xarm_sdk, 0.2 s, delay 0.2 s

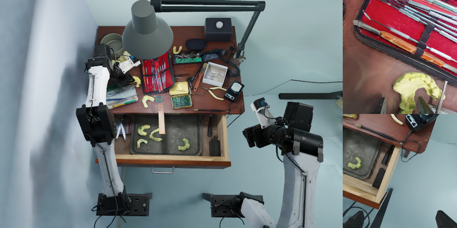R 268 -264 190, 40 14 -91, 35 -94 0, 85. L 562 238 29, 30 -40 -87, -81 -59 -1, 38. Camera 72 25 916, 33 2 -94, 1 -100 -1
right.set_servo_cartesian([268.3, -264.4, 190.4, 179.8, -25.1, 20.3])
right.set_gripper_position(762)
left.set_servo_cartesian([561.7, 238.3, 28.6, -179.5, -29.8, -54.2])
left.set_gripper_position(341)

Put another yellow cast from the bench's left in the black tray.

right.set_servo_cartesian([268.3, -264.4, 190.4, 179.9, -25.1, 20.3])
right.set_gripper_position(767)
left.set_servo_cartesian([561.2, 238.4, 8.9, -181.2, -29.3, -53.4])
left.set_gripper_position(340)
